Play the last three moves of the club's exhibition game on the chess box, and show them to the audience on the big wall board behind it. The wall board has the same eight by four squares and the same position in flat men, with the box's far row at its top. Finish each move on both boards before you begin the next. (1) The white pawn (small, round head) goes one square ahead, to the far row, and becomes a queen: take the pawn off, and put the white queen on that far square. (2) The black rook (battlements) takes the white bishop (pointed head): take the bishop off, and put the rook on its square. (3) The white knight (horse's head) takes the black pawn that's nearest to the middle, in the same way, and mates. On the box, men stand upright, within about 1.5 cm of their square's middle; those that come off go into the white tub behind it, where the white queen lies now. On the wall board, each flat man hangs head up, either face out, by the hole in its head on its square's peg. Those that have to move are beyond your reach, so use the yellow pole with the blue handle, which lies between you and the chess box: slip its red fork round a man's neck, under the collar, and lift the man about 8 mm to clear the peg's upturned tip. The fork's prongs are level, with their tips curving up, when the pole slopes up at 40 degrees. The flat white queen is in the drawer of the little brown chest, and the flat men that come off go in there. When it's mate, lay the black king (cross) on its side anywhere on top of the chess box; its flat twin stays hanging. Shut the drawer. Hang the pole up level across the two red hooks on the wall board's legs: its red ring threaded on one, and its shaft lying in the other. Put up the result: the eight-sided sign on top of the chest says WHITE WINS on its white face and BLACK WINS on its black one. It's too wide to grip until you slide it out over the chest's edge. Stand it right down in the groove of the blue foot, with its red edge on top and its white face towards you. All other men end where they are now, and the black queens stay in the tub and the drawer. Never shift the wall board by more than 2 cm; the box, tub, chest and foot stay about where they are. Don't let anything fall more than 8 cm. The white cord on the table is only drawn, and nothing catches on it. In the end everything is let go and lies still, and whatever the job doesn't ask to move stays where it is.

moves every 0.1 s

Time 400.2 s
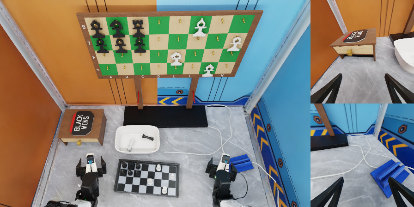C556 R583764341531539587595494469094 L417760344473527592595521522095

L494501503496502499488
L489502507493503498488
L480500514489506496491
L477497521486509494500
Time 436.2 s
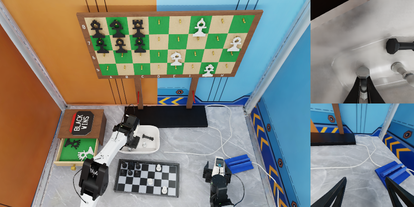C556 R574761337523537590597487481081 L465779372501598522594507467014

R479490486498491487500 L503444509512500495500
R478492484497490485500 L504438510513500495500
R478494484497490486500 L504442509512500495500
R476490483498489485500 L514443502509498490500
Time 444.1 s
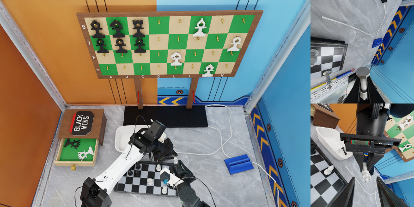C556 R522733329479519596565429529045 L523738337567574497572436528014

R494498511502498503500 L500498500
R494498510501498502500 L499498500
R496499507 L499497500
R499501505500499500500 L500498500
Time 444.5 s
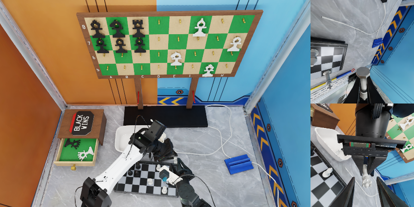C556 R521733331479519596565430529045 L523738337567574497572436528014

R499502503 L500498500
R499502503 L500498500
R499502503 L499498500
R499502503 L500498500
R499502503 L500498500
R499502502 L500498500
R499502502 L499498500
R499503503 L499498500
R499503502 L499498500
R499503502 L500498500
R499503502
R499503502
R499503502
R499502502500499501495
R499501502500500501495
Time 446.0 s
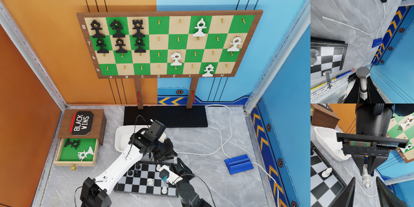C556 R521733331479520596564429529042 L523738337567574498572436528014

R499500501500500501492
R499500501501500501492
R499499501501500501492
R499499501501499501492
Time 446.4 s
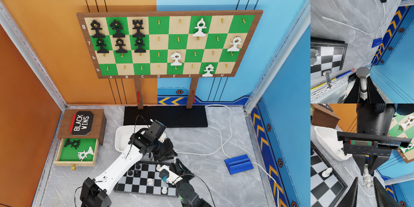C556 R521734331479520596564429529031 L523738337567574498572436528014

R498499501501499501492
R498499501501499501492
R499500501500500501492
R499500501500500501492
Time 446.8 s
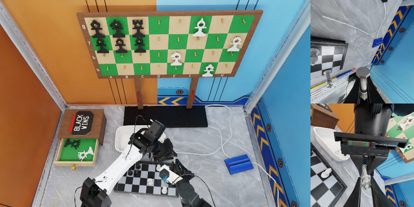C556 R521733331479519596565429528020 L522738337567574497572437528014

R499501500500499500492
R499501500500499500492 L501499501
R499501500500499500495
R499501500500499500495
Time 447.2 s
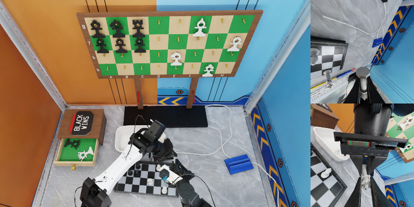C556 R521733331479519596565429528019 L522738337567574497572437528014

R499501500500499500506
hold
R499501500
R498501500
R498502500
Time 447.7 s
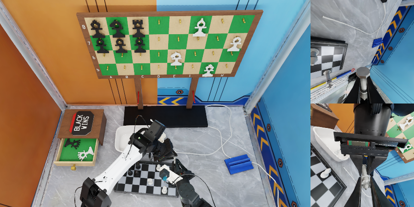C556 R521733331479519596565429528019 L523737337567574498572436528014

R498502500
R498502500
R498502499
R498503499
R498503499
R498503499
R498503499
R498503499
R498503499 L500500500500500500517
R498502499 L500500500500500500517
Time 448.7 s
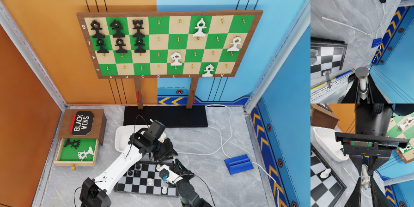C556 R521733332478519596564429529019 L523737338568574498571435527025

R499502499 L500501500500500500511
L499503498
L499504498
L499504498
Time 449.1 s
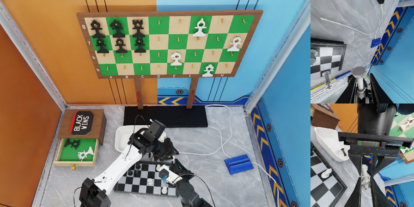C556 R521733332478519596564429529019 L523736338568573499571435527030

L489494498498500502500
L479485497497500502500
R502503500496501501500 L466481495499500504500
R503505500492501501500 L455481493501500506500
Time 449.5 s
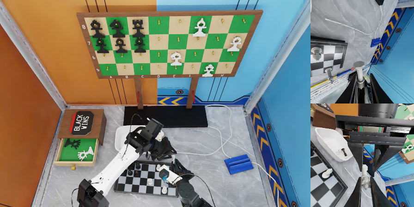C556 R521734331477521595564430530019 L519732338568573500571434527030

R503505500491501500500 L456488492501500507500
R502502501488501501500 L455500488505501509500
R502501502486501502500 L454511488509502511500
R503502501485501502500 L456515490511502511500
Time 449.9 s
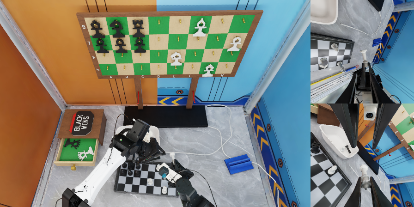C556 R520736332477531592565435538019 L505727333565576505573436523030

R503506500483501501500 L456509495515502510500
R503511499481501501500 L456505498518502509500
R503511499481501501500 L457507498517502510500
R503513499480502501500 L455507498517502511500
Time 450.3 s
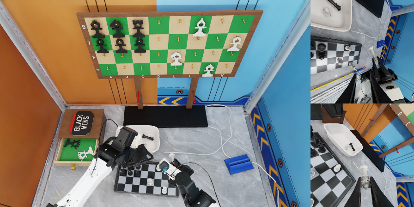C556 R520737333476545586567444548019 L492726330561577517577437511030

R503516498478502500500 L455508498516502512500
R503515497479502500500 L455510497515502513500
R504513496479503500500 L454509497514503514500
R504513496479504501500 L453509496514503515500
